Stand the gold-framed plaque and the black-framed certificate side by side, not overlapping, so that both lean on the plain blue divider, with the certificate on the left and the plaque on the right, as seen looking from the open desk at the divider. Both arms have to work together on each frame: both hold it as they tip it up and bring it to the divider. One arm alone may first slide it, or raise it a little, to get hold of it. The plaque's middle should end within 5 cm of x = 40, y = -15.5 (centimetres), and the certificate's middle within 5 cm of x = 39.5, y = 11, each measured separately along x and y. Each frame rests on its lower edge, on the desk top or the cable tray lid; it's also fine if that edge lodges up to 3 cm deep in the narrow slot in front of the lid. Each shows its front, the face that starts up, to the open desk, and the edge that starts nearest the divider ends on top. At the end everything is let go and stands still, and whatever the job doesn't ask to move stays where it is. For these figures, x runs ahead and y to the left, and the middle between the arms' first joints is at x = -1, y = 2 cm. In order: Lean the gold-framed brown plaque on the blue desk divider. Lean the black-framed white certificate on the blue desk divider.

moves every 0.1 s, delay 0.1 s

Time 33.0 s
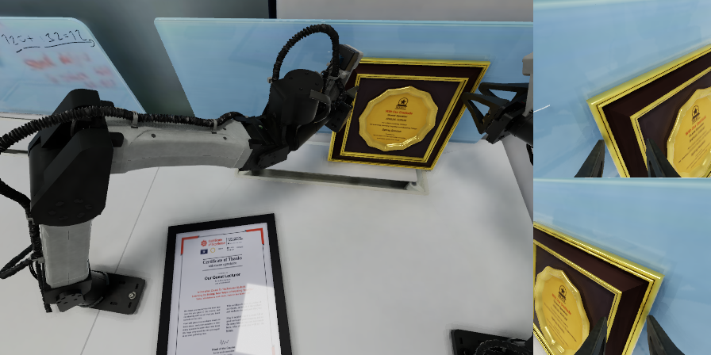C559 R589591350455513588588489546036 L532591358565512575574512434037

R477494498502489501500 L525488478502515498500
R489495502502495500500 L516491490502509499500
R500495505502500499500 L506494501502504500500
R509496504502501499500 L497494503502503500500
R518495502 L488495504502503500500
R514494486502501499509 L487493487502503500509
R508491469502500499509 L487486469502503499509
R499489451502500499518 L489463455505501495518
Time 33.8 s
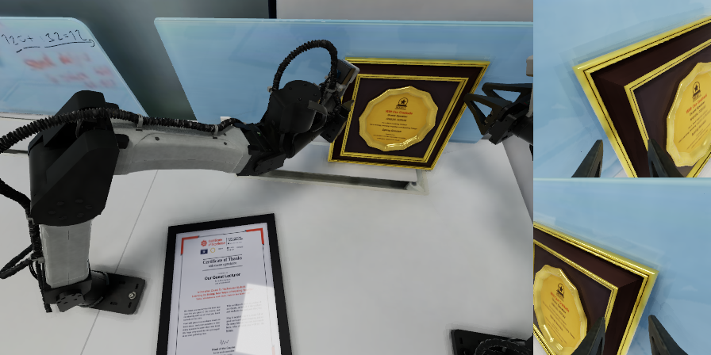C559 R590592348455514588588490546042 L530601356565520573572515432043

R492483441503499499513 L493438444508501490513
R490481439504500498520 L494427439509499487520
R490487440502500499513 L491431443508497486513
R496496460499501499507 L488442470507494487507
R501503480 L488450493505493487500
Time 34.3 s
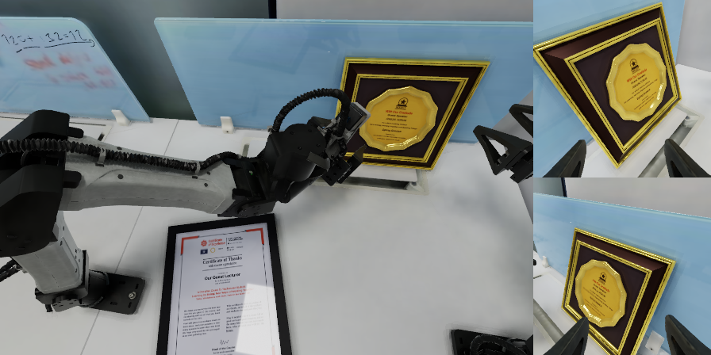C559 R585584323454509588587486547070 L531598327570522567565519426070

R505509495496501500500 L488454509505493487500
R506509498497501500500 L487455514504493487500
R506505499 L488455513504494487500
R504502499 L489454513504494487500
L490457511504495488500
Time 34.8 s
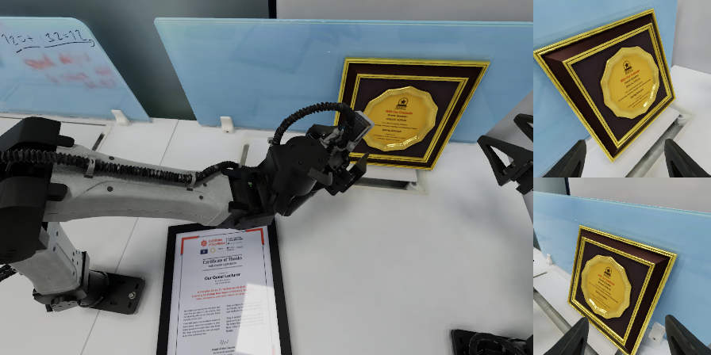C559 R586586322455512589588489546070 L531596327569520570567519428070

L493466508503497490500
L497481503502498494500
L500496500
L502505499
L502506498
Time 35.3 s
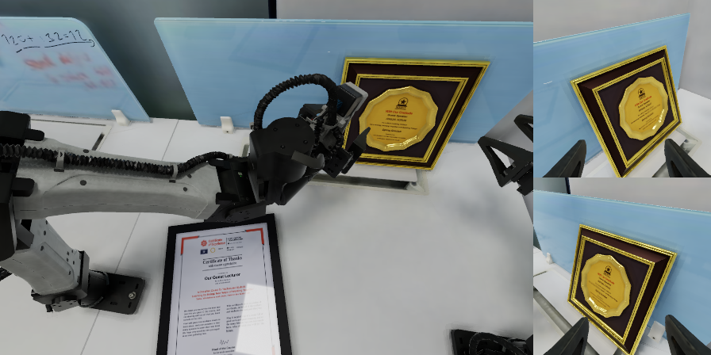C559 R586586322455512588588488547070 L528585330567510573572514432070

L502506498
L502506498
L502506498
L502506498
L502506498
L502506499
L502506499
L502506499
L501506499
L501505500
L501505500
L501505500
L501505500
L501504500
L501504499
L501503500
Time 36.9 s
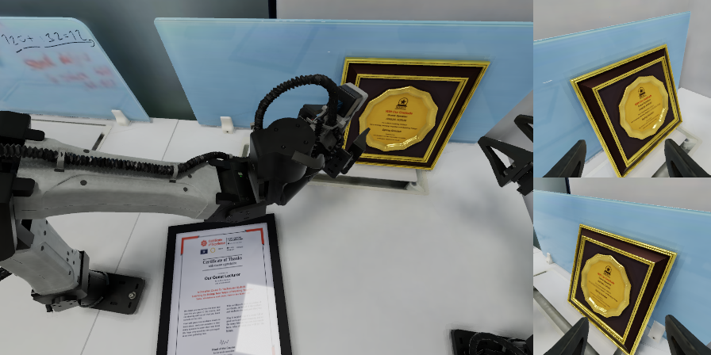C559 R586587322455512588588488547070 L528586330567511573572515432070

L501502500
hold
hold
hold
hold
R494501500494501501467 L485503495496500500467
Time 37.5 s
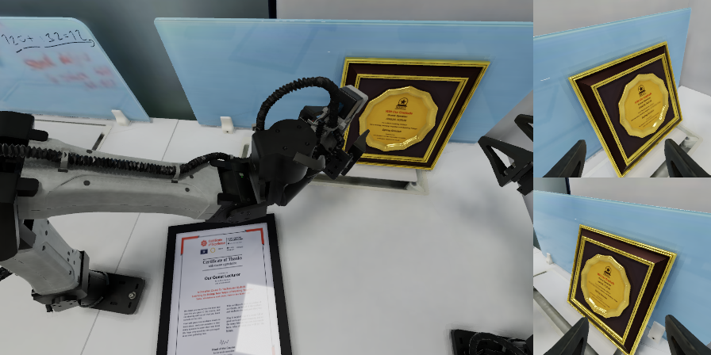C559 R586586322455512588588488546070 L528586330567511573572515432070

R489502499489502502467 L470507490491499501467
R482503499483503503482 L454510484487498501482
R478499499481504503500 L445497482486497498500
R473502499476506503500 L440487480484496495500
R470509497472508504500 L437491478482496495500
